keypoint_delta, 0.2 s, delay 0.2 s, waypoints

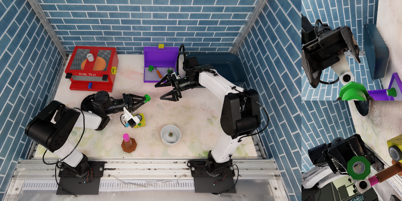R 50 633 426, -94 31 -18, 34 91 -24, 75. L -30 663 396, 97 2 26, -4 100 7, 25. Camera 833, 1 86 51, 100 -1 0

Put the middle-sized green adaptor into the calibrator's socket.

R500500500498495502501504501 L501493502502469498499519499
